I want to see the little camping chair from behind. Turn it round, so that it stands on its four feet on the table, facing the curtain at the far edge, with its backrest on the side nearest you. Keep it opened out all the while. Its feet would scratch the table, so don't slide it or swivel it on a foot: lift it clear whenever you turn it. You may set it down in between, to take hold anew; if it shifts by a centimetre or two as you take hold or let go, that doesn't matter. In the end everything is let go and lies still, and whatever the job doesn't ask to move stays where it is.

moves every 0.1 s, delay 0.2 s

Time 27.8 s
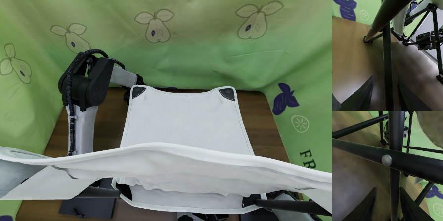C560 R519642255468527591561432542048 L496648318583530452461470413047

R502498501
R502499501
hold
hold
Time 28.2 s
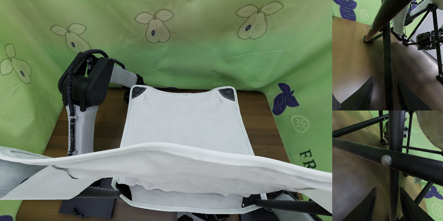C560 R520642255468527591560431541048 L496648318583530452461470413047

R505497499500502499500 L493497498499501502500
R509494497500503499500 L487494497499502502500
R512492492500504499500 L479491506500499500500
R513490486499504501500 L474488516501496498500
R512491481498503502500 L473487519503488495500
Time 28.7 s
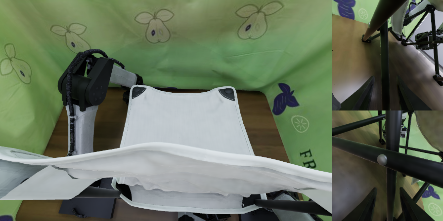C560 R521641255469526591558429540048 L494647317582530451461467414047

R511492479498504502500 L475486515504482492500
R510495476496503501500 L465486522504476491500
R510497472494502500500 L457482539507471491500
R508500469492500500500 L451472544508470493500
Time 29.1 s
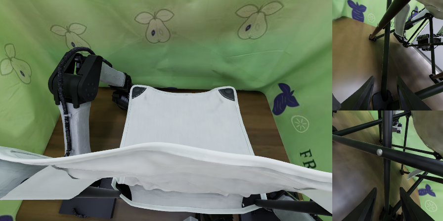C560 R523638249468527591557429541048 L484646321588526461472464411047

R507501466490498499500 L450464533505472496500
R504500472491499501500 L465464516505481498500
R502499478493499501500 L477469508507487499500
R502499488496501500500 L490479504506493499500
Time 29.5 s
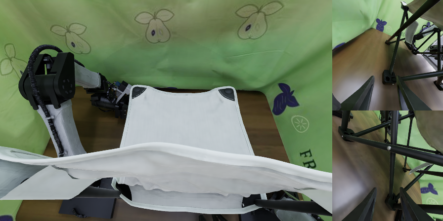C560 R525638239464533587555432548048 L467641331597523491499465406047

R502500494 L497487502505496499500
R502500496 L499490504505497499500
R501500496 L499490505506498499500
R501500496 L499489506507498499500
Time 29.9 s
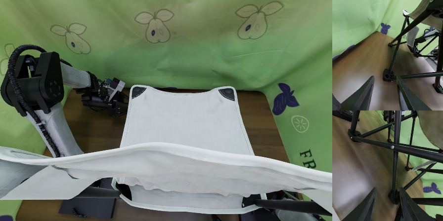C560 R525638236463536586555434551048 L464637331597523497505465406047

R501500496 L499489506507498499500
R501500497 L499490506506498499500
L499494504504498499500
L499498502
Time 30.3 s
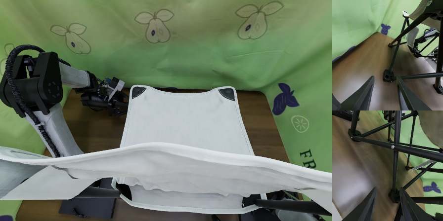C560 R525637235464537586555435552048 L464635332597523498506468406047

hold
hold
hold
hold
